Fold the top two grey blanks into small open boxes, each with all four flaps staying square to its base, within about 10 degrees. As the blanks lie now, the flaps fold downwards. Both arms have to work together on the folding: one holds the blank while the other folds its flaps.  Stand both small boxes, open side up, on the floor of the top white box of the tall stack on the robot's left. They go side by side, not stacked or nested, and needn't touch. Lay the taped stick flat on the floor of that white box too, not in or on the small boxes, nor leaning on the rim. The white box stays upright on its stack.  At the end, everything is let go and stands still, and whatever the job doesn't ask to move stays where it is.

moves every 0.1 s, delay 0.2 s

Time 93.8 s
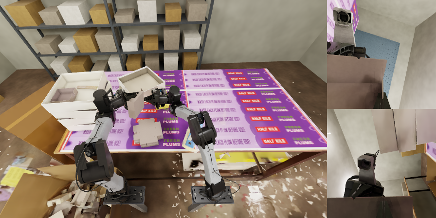C549 R460647398400491496492598480000 L459628393583498556481405526001

R492495486
R492492483
R492487481503500501500
R494483482504500501500
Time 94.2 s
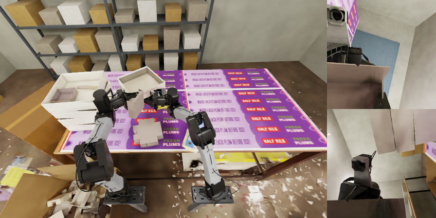C549 R457650397400492497493598479000 L459628393583498556481405526001

R495482485504500501500
R500485501505501501500
R505488514504501501500
R505489518504501501500
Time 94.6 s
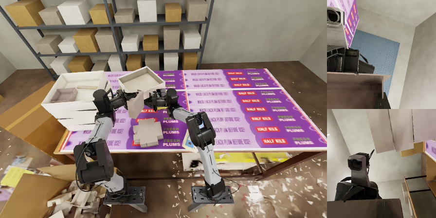C549 R456650396400492497493597479000 L459628393583498556481405526001

R514499512
R520508504
R521508498
R518508495
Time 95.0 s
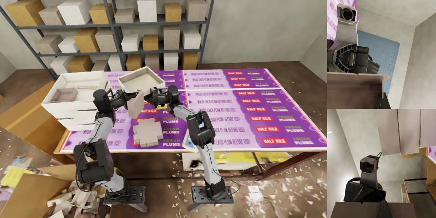C549 R459646400400490497491598484000 L459628393583498556481405526001

R515503492
R513497491
R512494491
R512490491
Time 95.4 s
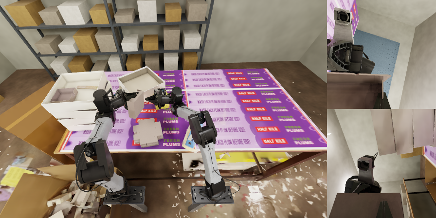C549 R464650401400491498492598482000 L459628393583498556481405526001

R512488490
R512486490
R509484490
R506483490
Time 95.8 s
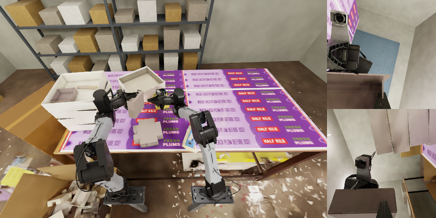C549 R467652401400492497493598480000 L459628393583498556481405526001

R504484490
R504484490
R503484491
R503484491
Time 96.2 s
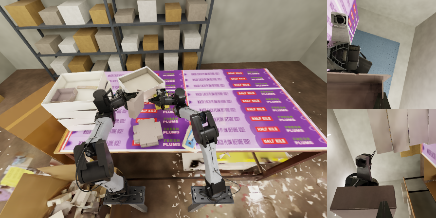C549 R468652401400492497493598480000 L459628393583498556481405526001

R503485493
R502491496
hold
R500503500
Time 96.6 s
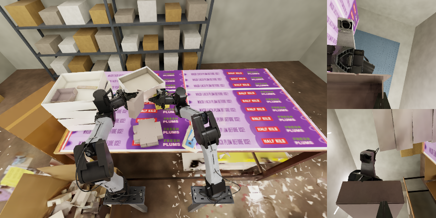C549 R469648399400491497492598482000 L459628393583498556481405526001

R500503501
hold
hold
hold
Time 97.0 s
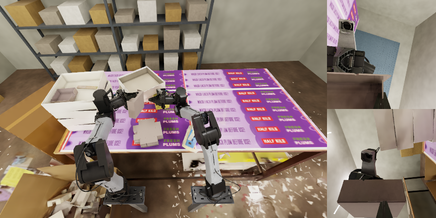C549 R469648398400491497492598482000 L459628393583498556481405526001

hold
R503500505501502500540 L487492502502497502500
R506498509503505501540 L474485505504494504500
R508496512504507502533 L462476507508491507500
R506496511504506502511 L471472505510493507500
R506496511504507502505 L472471504511494508500
R506496512505508501500 L469471504511493508500
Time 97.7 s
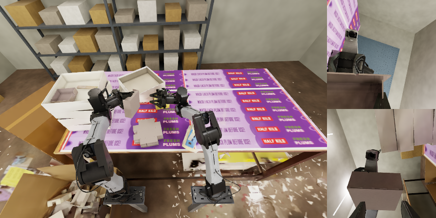C549 R471647400400491500491598484047 L452627394579501561481406527001

R508495514506510502500 L461468506512491509500
R507495511505508502500 L471474505510494508500
R507493512505508502500 L471477506509494508500
R508491512506509502500 L467478508508494508500
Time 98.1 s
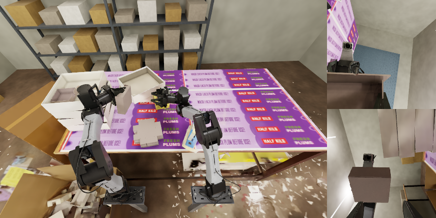C549 R473647403401489505489599487049 L442619395573501568485403519001

R509490513507510502500 L459476510509492509500
R508490510506508502500 L468484510507494507500
R509489510507508502500 L468489511506494507500
R509488510507509502500 L464489513505493507500
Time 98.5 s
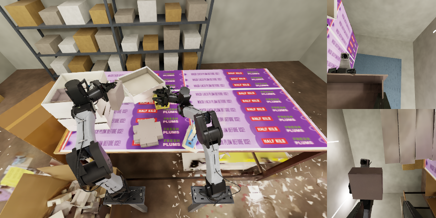C549 R475646407401488512487599491049 L432611396567501574491401510001

R511488511507510502500 L455485515507491508500
R509489509506508501500 L465489512506493507500
R509488509507508501500 L464491513506493507500
R510488510507509501500 L460491514506492507500
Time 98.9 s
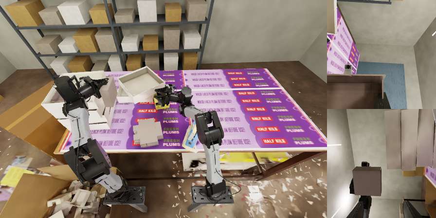C549 R478645410403486518485599495049 L422607398561501579496400505001

R512488511507510502500 L452489516506490508500
R509489509506508502500 L463494513504493506500
R506491506505506501500 L463495514505493506500
R502493503503503500500 L459494515506492507500
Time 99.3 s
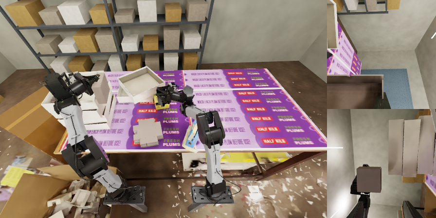C549 R481643412404484524484599501049 L411603400555501583502400499001

R501493501503502500500 L450494517506490507500
R501493501503502500500 L460497514505492506500
R501493501503502500500 L460499514505492506500
R501494501 L457498515506491507500
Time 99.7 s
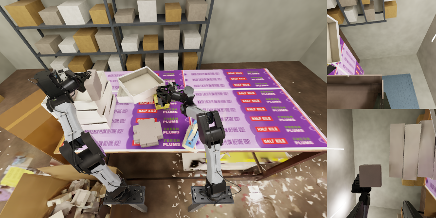C549 R482643413405484526484599502049 L401600403549499587508401494001

R500496501 L449496517507490508500
L458500514505491506500
L458501514505491506500
L456499515506491507500
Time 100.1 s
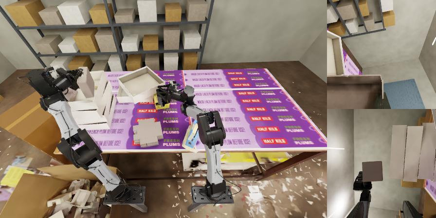C549 R482642413405483527484599505049 L390598406542497591515402490001

L449497516507490509500
L458502513505491506500
L461515514502493509500
L463525517501495513500
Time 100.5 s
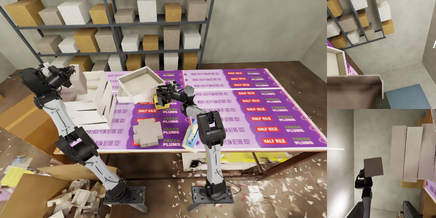C549 R482642414405483527484599505049 L379596410535494593522404486001

L467523515501496514500
L474535514499499516500
L483540511497501518500
L488537510498503519500
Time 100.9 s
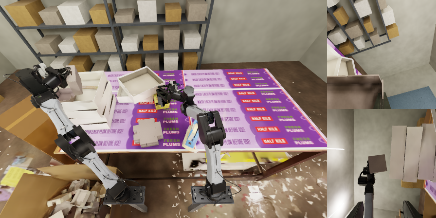C549 R482642414405483527484599505049 L370601413532498595530405488001

L490534508500503518500
L492530507501503516500
L494528506500503512500
L493529506499503508500
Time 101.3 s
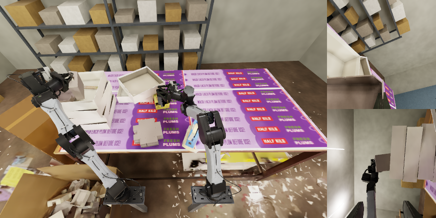C549 R482642414405483527484599505049 L368611415532507594543410492001

L493529506499503505500
L493530507499502502500
L493531506
L496525504
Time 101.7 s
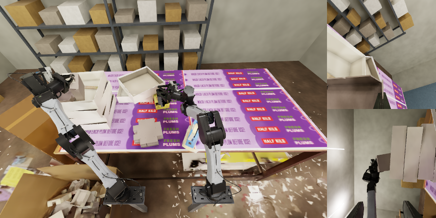C549 R482641414405483527484599505049 L368614416533510594551414491001

L498515501
L500508499
L499508499
L499508500
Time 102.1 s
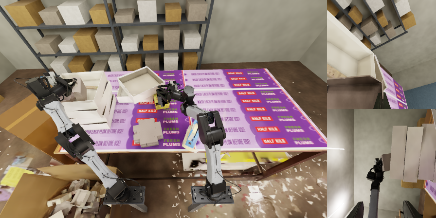C549 R482641414405483527484599505049 L367621417533510594550413492001

L498508500
L498508501
L498508501
L498508501
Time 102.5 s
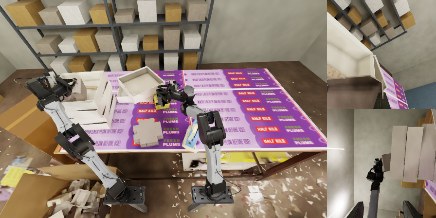C549 R482641414405483527484599505049 L367621417533510594550414491001

L498508501
L498508501
L497508501
L497508501
L497508501
L506507504497500503500
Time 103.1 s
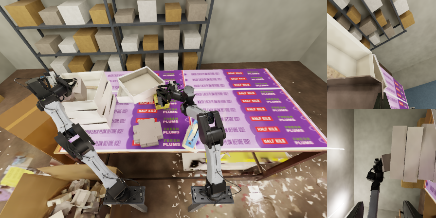C549 R482641414405483527484599505049 L367621417535510593551414490001

L516506507495500506500
L523507511494499509500
L525509514495499512500
L523510515496498514500
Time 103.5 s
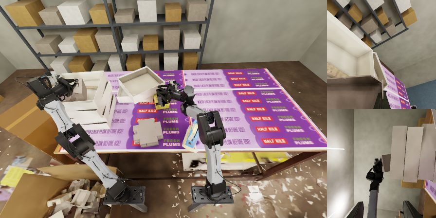C549 R482641414405483527484599505049 L371622417536513592552415492001

L519508514497497516500
L513507509497495519500
L514506506496496520500
L512504502495498523500
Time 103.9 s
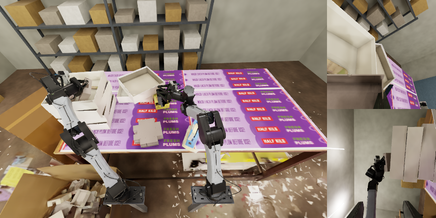C549 R482641414405483527484599505049 L380629421536525590560420498001

L508499498496499526500
L501494497498499528500
L497497498498499529500
L498498499497500527500
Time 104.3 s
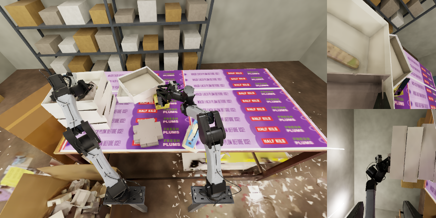C549 R482641414405483527484599505049 L384637421531539586570429507001

L499496500498501525500
L499494502499501521500
L499494503500500515500
L499492504500500512500
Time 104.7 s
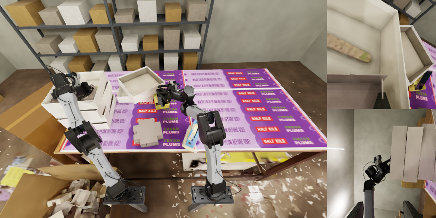C549 R482641414405483527484599505049 L383642419521553582586450510001

L501493503500500511500
L501495504499500511500
L501501505498500511500
L501500504498500510500
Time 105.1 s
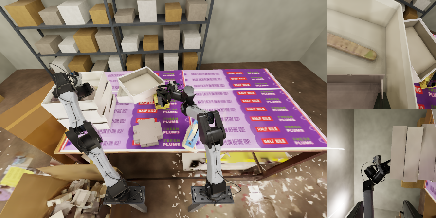C549 R482641414405483527484599505049 L382643418515558580592461510001

L501497505499500507500
L501495504500499504500
L500493506502499503500
L501494506
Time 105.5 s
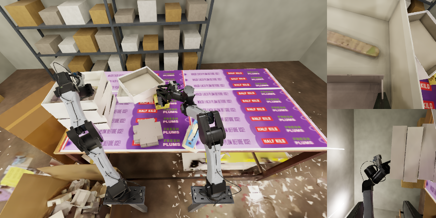C549 R482641414405483527484599505049 L382645417512562577595469511001

L502494506
L502495506
L502494506
L502495504
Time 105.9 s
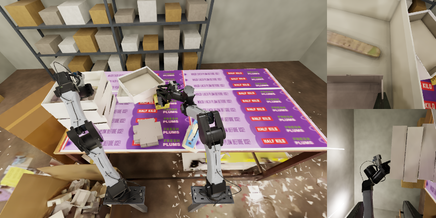C549 R482641414405483527484599505049 L382644418510562577595471511001

L500497503
L499501502
hold
hold
